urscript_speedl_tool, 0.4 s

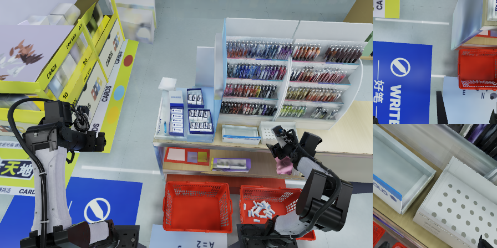R 410 862 490, -22 59 77, 84 -29 46, 71. L -338 658 368, 1 90 44, 100 0 -1, 92. Camera 955, 0 83 56, 100 0 0

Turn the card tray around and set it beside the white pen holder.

speedl(in_tool([0.091, 0.010, 0.051, 0.46, -0.19, -0.52]), a=5) # right
rq_move(82) # right
speedl(in_tool([0.000, 0.000, 0.000, 0.00, 0.00, 0.00]), a=5) # left
rq_move(0) # left
